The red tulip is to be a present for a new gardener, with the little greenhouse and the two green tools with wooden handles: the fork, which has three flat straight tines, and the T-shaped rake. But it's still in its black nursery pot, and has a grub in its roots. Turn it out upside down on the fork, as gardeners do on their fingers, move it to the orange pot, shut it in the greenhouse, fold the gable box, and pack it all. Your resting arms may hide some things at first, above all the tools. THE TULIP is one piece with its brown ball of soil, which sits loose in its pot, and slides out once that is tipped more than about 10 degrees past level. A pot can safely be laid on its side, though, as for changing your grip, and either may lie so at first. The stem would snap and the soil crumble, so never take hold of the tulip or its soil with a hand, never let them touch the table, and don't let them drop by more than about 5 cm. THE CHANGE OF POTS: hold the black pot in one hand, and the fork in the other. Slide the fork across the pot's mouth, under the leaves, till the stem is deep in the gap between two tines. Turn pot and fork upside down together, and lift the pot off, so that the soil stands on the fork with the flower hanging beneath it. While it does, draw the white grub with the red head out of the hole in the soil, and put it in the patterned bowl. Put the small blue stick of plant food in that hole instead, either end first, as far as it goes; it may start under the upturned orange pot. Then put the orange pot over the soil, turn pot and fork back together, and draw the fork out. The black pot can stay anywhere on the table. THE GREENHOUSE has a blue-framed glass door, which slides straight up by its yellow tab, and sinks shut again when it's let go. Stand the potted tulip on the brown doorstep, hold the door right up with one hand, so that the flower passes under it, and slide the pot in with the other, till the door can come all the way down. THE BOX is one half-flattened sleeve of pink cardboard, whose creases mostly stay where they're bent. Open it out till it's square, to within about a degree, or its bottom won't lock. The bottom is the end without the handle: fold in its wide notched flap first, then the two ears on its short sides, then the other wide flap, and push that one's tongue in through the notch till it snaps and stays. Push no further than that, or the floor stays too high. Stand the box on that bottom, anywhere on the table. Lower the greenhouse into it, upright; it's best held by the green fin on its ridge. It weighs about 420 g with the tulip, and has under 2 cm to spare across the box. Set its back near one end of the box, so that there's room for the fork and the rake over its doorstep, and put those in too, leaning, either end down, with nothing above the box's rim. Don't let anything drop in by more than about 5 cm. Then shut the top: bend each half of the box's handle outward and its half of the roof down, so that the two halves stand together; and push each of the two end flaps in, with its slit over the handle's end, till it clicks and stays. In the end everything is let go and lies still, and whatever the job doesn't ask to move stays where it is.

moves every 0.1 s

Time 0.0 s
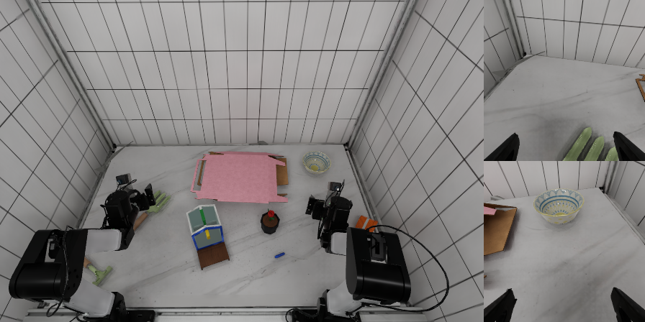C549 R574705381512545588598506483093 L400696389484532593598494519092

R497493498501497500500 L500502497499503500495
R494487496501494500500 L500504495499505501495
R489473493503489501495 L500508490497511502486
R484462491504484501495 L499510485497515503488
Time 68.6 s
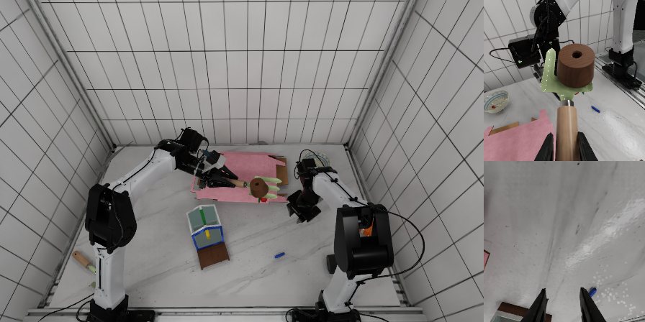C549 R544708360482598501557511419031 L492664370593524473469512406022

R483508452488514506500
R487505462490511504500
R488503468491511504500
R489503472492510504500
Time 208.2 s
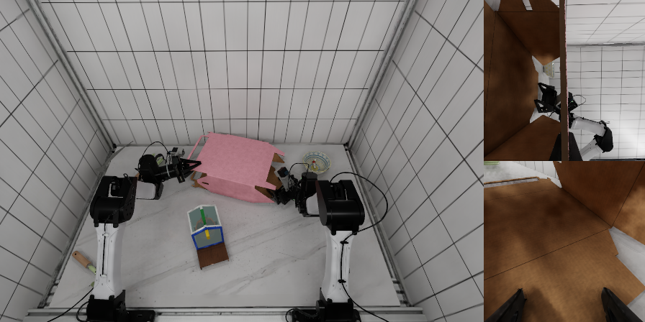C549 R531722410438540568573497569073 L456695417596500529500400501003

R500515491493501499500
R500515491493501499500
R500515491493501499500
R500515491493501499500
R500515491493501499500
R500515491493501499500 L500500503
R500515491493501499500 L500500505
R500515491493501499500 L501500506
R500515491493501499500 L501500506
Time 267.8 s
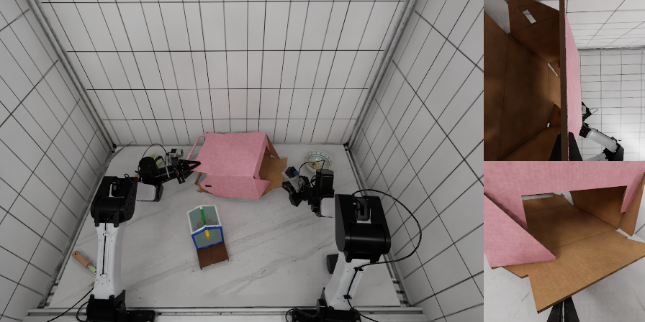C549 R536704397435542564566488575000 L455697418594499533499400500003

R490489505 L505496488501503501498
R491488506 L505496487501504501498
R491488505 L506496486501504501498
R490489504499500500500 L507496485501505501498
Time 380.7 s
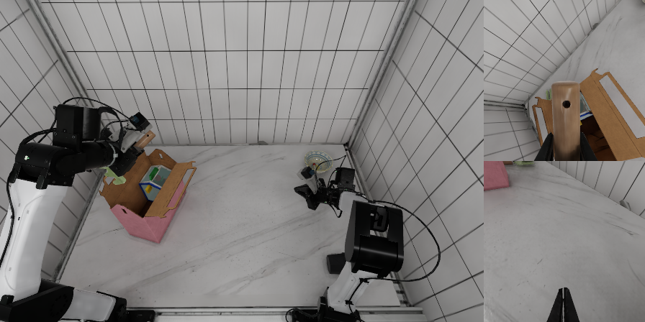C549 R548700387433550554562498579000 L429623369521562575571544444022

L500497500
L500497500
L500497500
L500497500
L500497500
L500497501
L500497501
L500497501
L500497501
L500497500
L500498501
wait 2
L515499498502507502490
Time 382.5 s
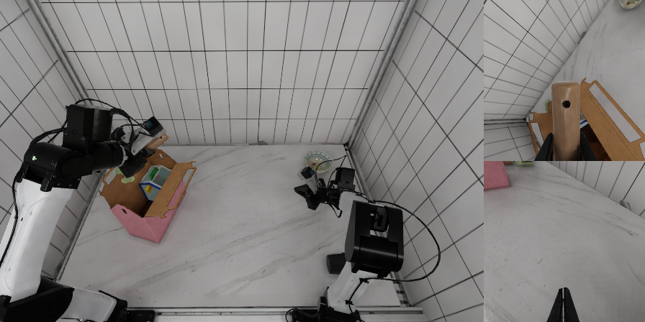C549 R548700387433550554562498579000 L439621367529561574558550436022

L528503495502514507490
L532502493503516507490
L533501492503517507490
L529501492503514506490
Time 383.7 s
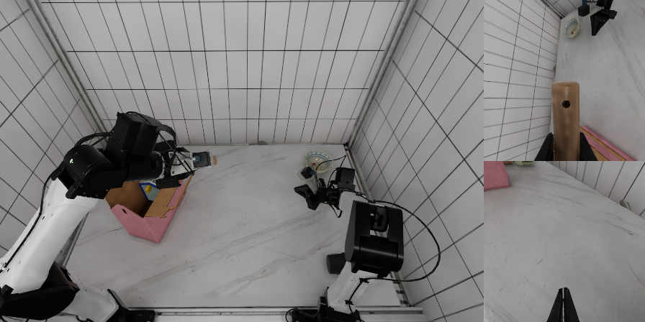C549 R548700387433550554562498579000 L470622354553561559510565424022

L526506486503514506490
L527516489501515508490
L526525494500515511490
L521524496500512510490
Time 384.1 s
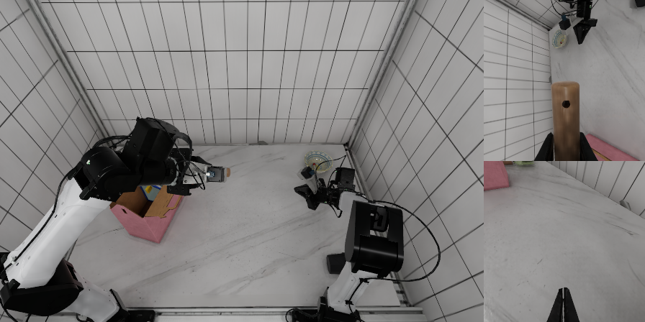C549 R548700387433550554562498579000 L478625350557564552493567426022

L521532496498513511490
L518538498497513512490
L518542498496512512490
L520549497494514514490
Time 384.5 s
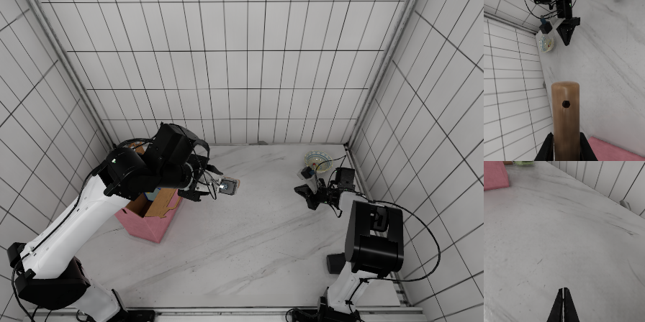C549 R548700387433550554562498579000 L483634350555570545477565427022

L520552495493515514490
L518548494493515513490
L516550491493515513490
L515550489493516513490
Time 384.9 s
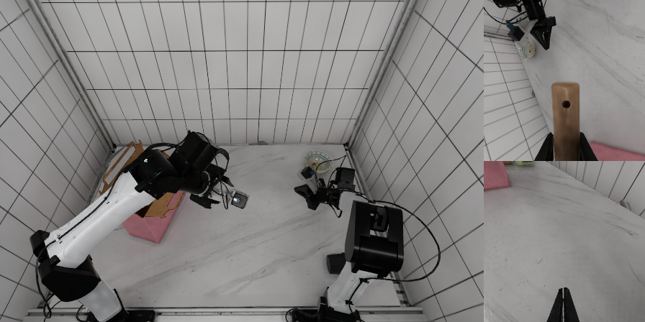C549 R548700387433550554562498579000 L489647350551578536460558429022

L513549488493515512490
L512550488492516513490
L511552486491517513490
L509549486491516512490
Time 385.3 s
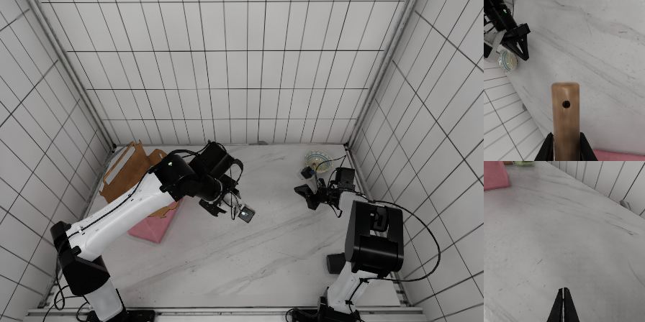C549 R548700387433550554562498579000 L493659348546585526444550434022

L506553482490516513490
L505553480490517513490
L504549480490516512490
L502551478490516512490
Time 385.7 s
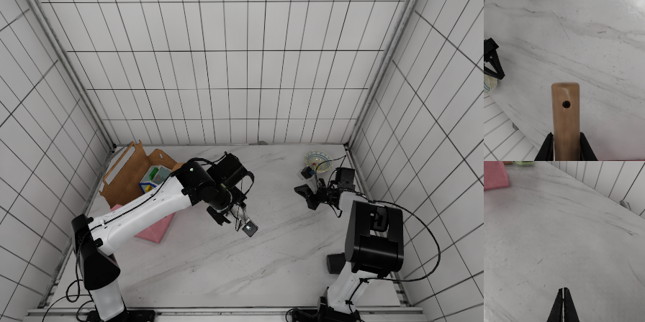C549 R548700387433550554562498579000 L496672345539591516430541442022

L500552477489517512490
L498549477489516512490
L496551475488517512490
L494552473487517513490
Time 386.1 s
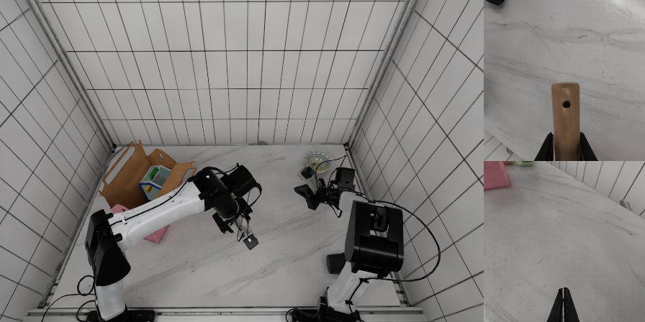C549 R548700387433550554562498579000 L498684341532595506418531451022

L492548472487516512490
L491549470486516512490
L488550468486517513490
L486546469486515512490
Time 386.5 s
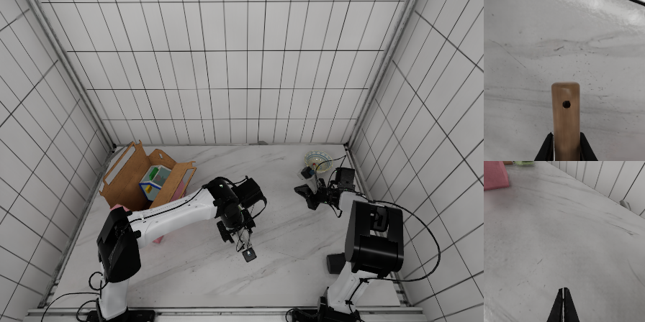C549 R548700387433550554562498579000 L498696336524597496409521463022

L484547467485516513490
L482547465484516513490
L481542467485515512490
L480541468485513511490
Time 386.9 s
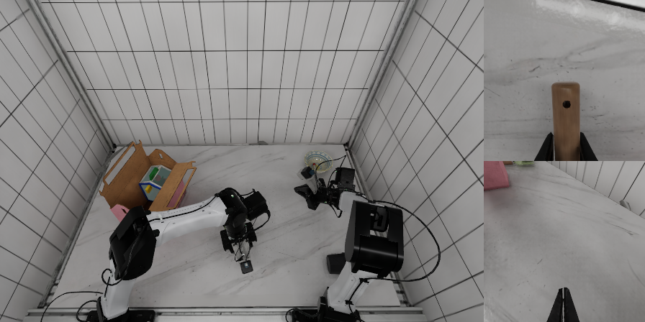C549 R548700387433550554562498579000 L497708331515598487404512476022

L480536471486511510490
L481532473487509509490
L482526476488506509490
L483523478489504508490
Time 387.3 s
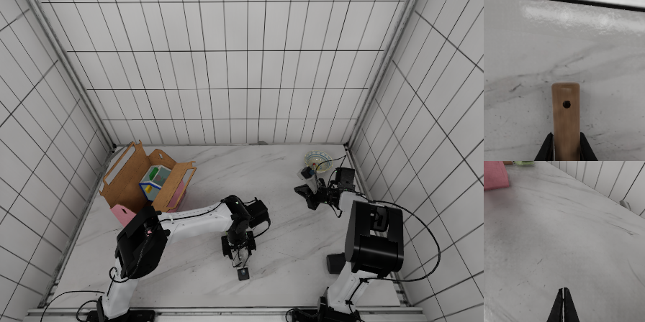C549 R548700387433550554562498579000 L496715328511598482402508484022

L483521481490502507490
L482521481490501508490
L482521481490501508490
L483520482491501508490
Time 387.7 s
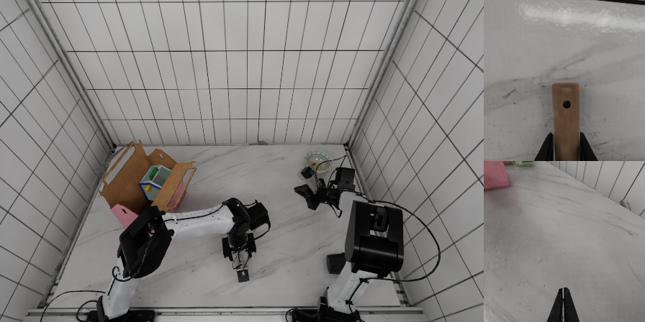C549 R548700387433550554562498579000 L496719328510598482401508485022

L482519481491500508490
L482519481491500508490
L482517482491500508490
L481515482490500508490
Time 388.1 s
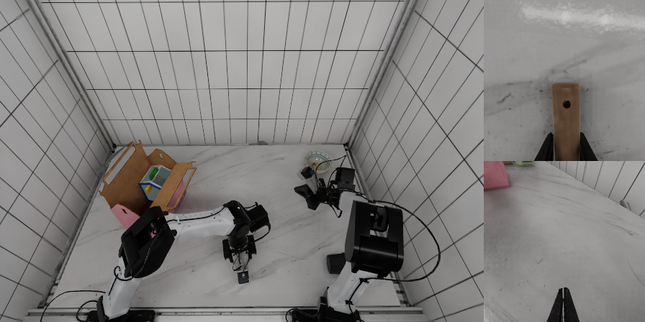C549 R548700387433550554562498579000 L497721328511598482401508486022

L481512482490500508490
L480511482490500508490
L480510482490500508490
L480510482490500509490
L480510482490499509490
L480510482490499509490
L480510482490499509490
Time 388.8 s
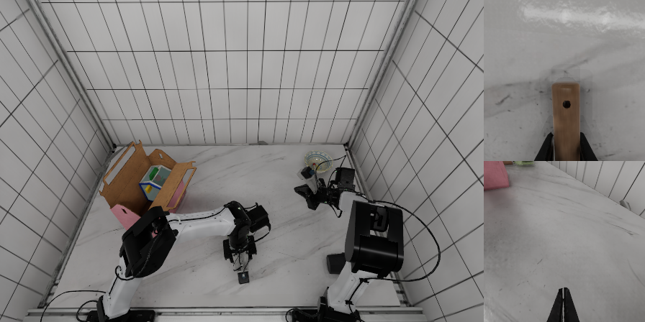C549 R548700387433550554562498579000 L497722328511598482401508486022

L480509482491499508490
L480509482491499508490
L480509482491499508490
L480508482491499508490
L480507482491499508490
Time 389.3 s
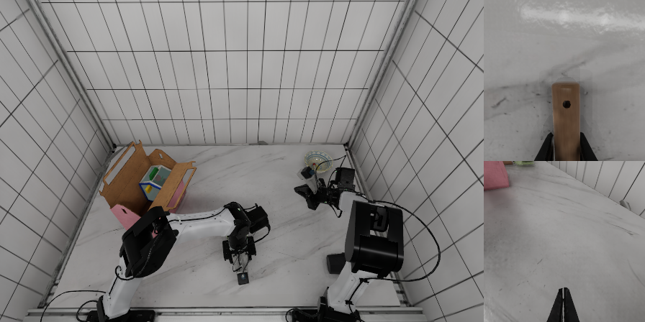C549 R548700387433550554562498579000 L496723327510598481401508486022

L482506484491500508490
L484504486492500507490
L484504486492499507490
L485504486492499507490
L485504486492499507490
L484504487493500507490
L484504487493500507490
L484504487493499507490
L484504487493499507490
L484504487493499507490
L484504487493500507490
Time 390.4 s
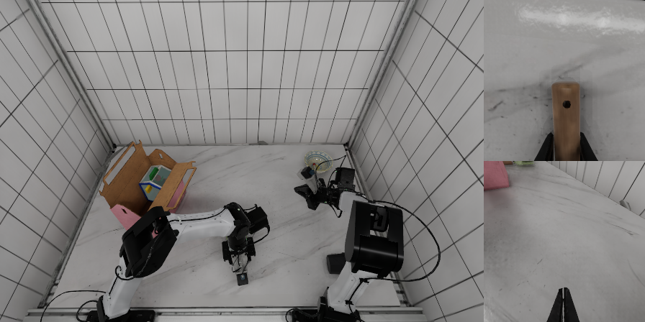C549 R548700387433550554562498579000 L496723326510597480401507486022

L500500500500500500490
L500500500
hold
L497500498
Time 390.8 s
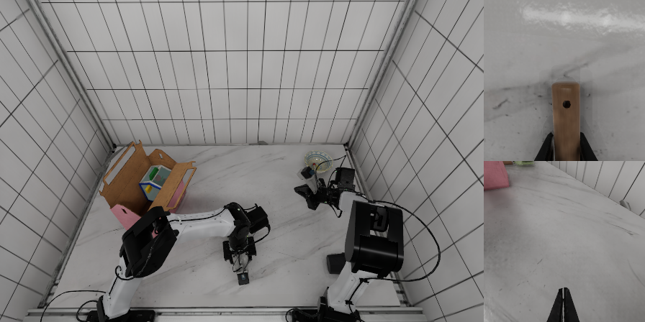C549 R548700387433550554562498579000 L497723327512597481401509486022

L495500497
L494500496498500503490
L490501493496500505490
L483504487493500508490
L479505484492499510490
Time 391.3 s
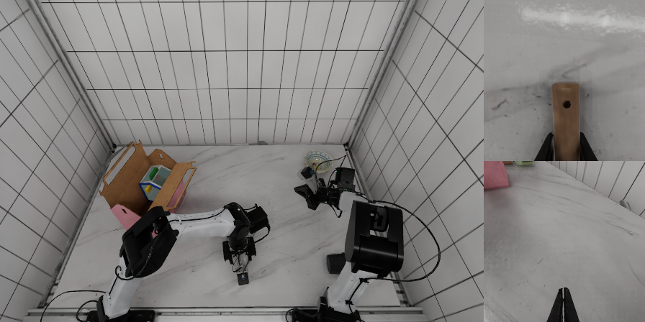C549 R548700387433550554562498579000 L496723327511597480401508486022

L481505485492499509490
L484505487493500507490
L487505489494500506490
L488505490494500506490
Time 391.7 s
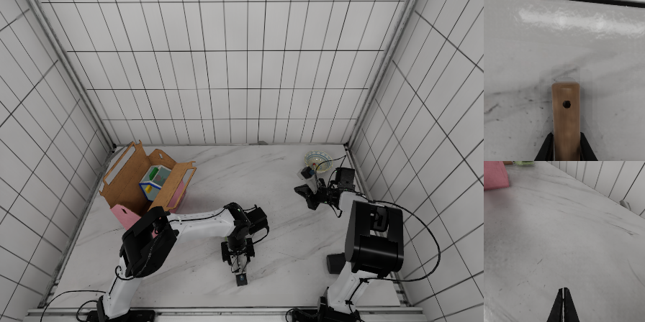C549 R548700387433550554562498579000 L495723326508597479401505486022

L488504490494499505490
L489504491495499505490
L490504491495499505490
L490504492495500505490
L490503492495500505490
L490504492495500505490
L490503492495499504490
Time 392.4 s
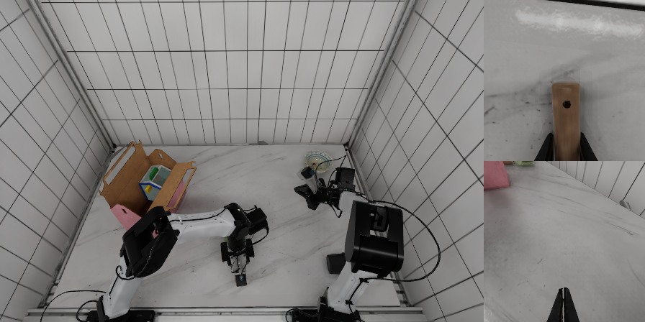C549 R548700387433550554562498579000 L494723325507597478401504486022

L491503492495499504490
L491503492496499504490
L491503492496500504490
L491503492496500504490
L491503493496500504490
L491503493496499504490
L491503493496499504490
L491503493496499504490
L491503493496500504490
L491503493496500504524
L491503493496500504524
L492503493496500504521
L492503493496500504500
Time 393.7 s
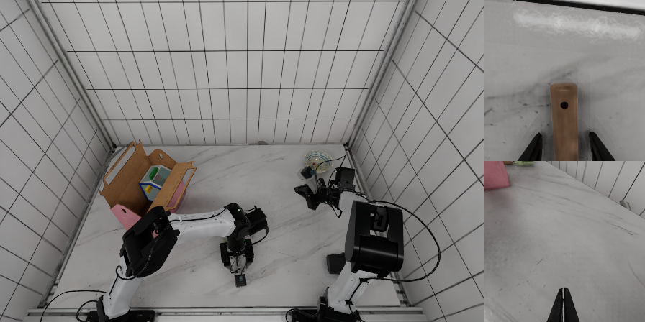C549 R548700387433550554562498579000 L494723324506597477401503486045

L493503494497499503500
L494503495497500503500
L495496496498500503500
L495489497498500502500
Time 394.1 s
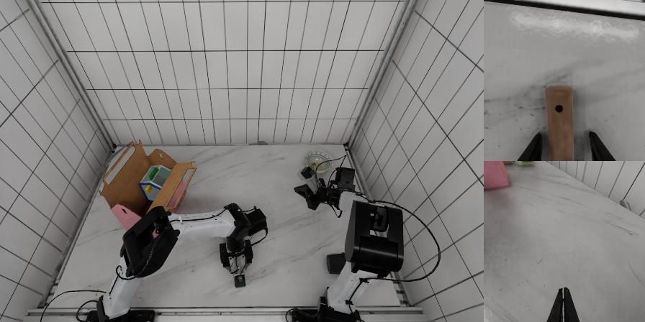C549 R548700387433550554562498578000 L492723324505597475401501486045

L497475498499498501500
L500462500501496499500
L505450504505490496500
L507442505508485494500
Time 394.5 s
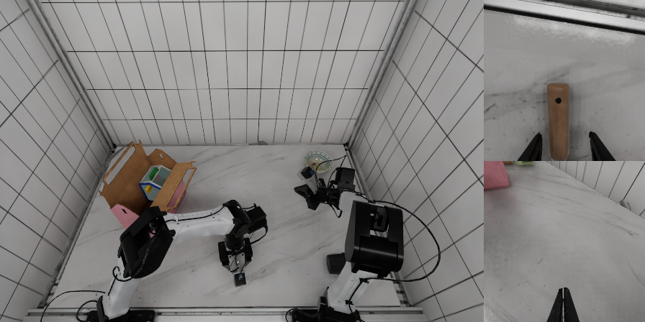C549 R548700387433550554562498578000 L492717324505597476402501481045

L508439506510481492500
L508441508511478491500
L507445509512476490500
L506447509512475490500
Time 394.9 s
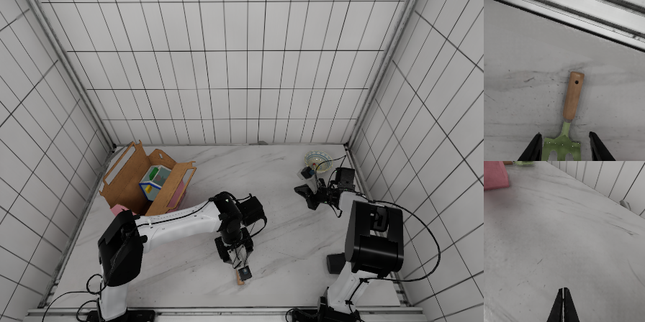C549 R548700387433550554562498578000 L494701324518597486408511463045

L505448509511474488500
L504449509510474487500
L502451509509473486500
L502451509508473485500
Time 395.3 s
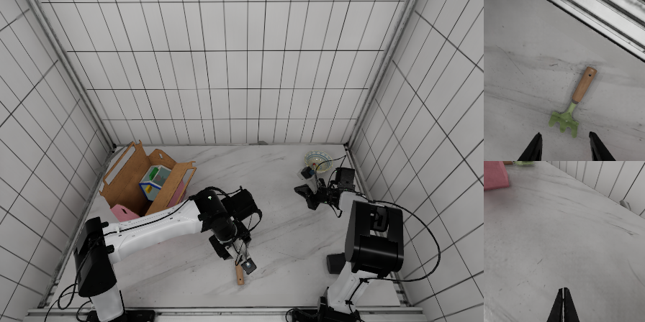C549 R548700387433550554562498578000 L495687325530595499421524444045

L501451508507473484500
L501450508507474483500
L500449507506474482500
L499449506506474481500
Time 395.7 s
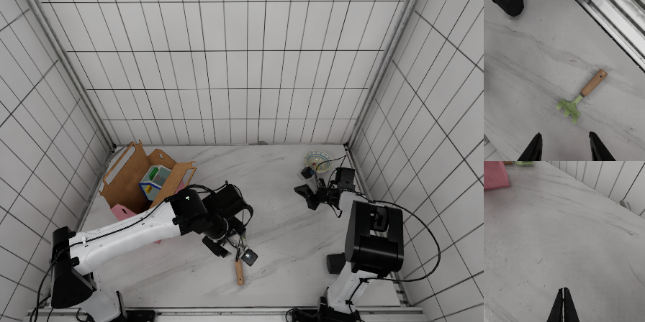C549 R548700387433550554562498578000 L494675325541591510439536429045

L498450506505474481500
L497452506504474480500
L500465508501474483500
L502477509499473487500
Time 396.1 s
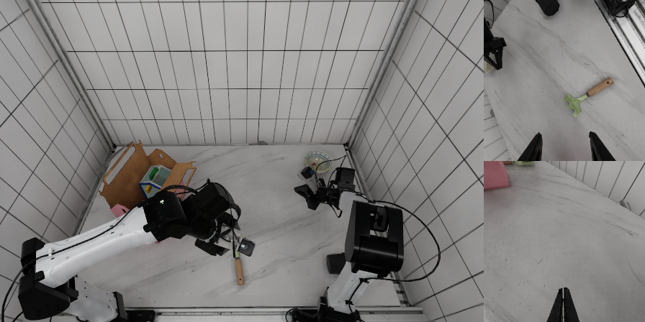C549 R548700387433550554562498578000 L491664325549585521462542418045

L505486509500479491500
L505489509502486493500
L505489509503491493500
L505489509504494494500
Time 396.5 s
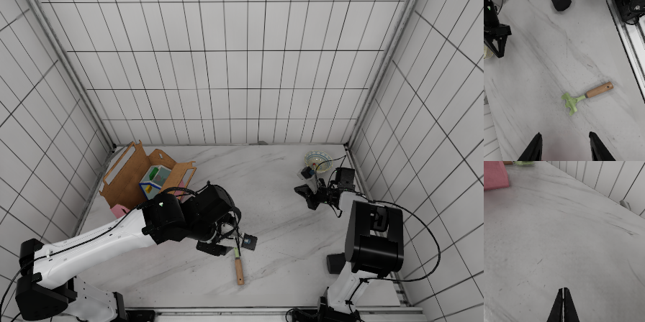C549 R548700387433550554562498578000 L491664325548584524473540412045

L505488509505496494500
L505487509505496494500
L505487509505497494500
L505487508505497494500
L506487508505497494500
L506487508505497494500
L506487508505497494500
L506487508505497494500
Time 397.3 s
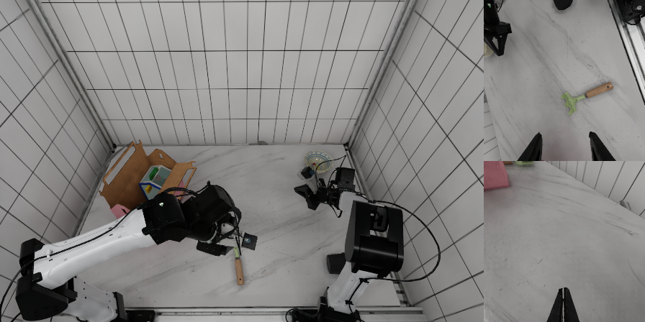C549 R548700387433550554562498579000 L491664325548584524474540412045

L506487508505497494500
L505488507505498495500
L504489506504498495500
L504489505504499495500
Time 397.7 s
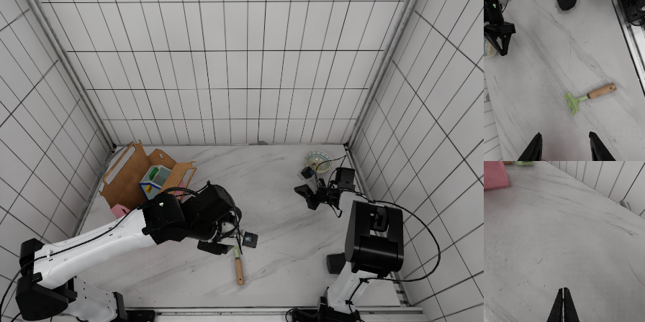C549 R548700387433550554562498579000 L492664326549584526475541412045

L504490505504499495500
L503490504503499496500
L503490504503499496500
L502490504503499496500
L502490504503499496500
L502490504503499496500
L502490504503499496500
L502490504503499496500
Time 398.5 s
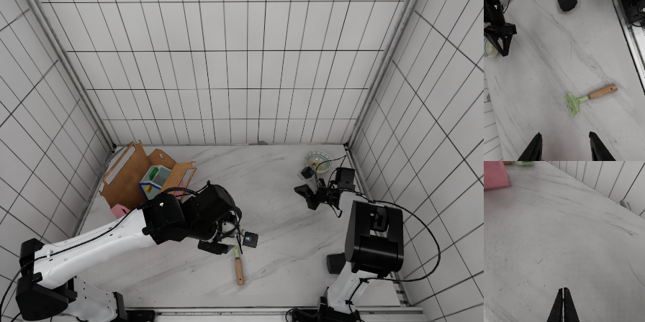C549 R548700387433550554562498579000 L492663326549583526476542412045

L502490504503499496500
L502491503503499497500
L501494503502499498500
L501497502
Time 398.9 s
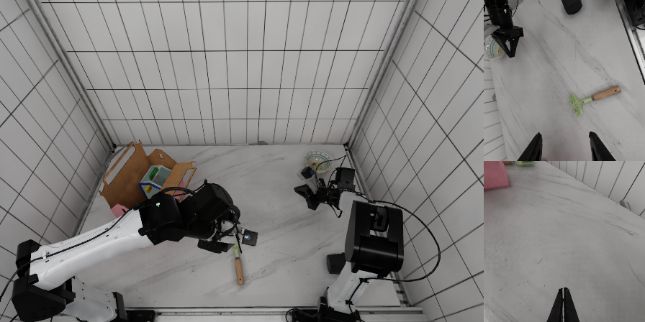C549 R548700387433550554562498579000 L492661327551581528477544413045

hold
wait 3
L503507501497492500500
L504515502494485501500
L506524501492479502500
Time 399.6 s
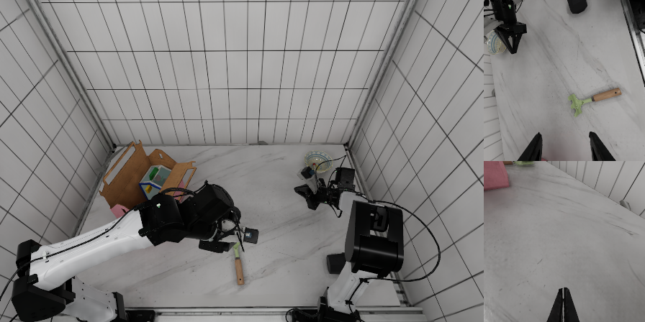C549 R548700387433550554562498579000 L493662327550581530485543411045

L506532501491475504500
L505538502491473505500
L503539502492471506500
L502538503493470505500
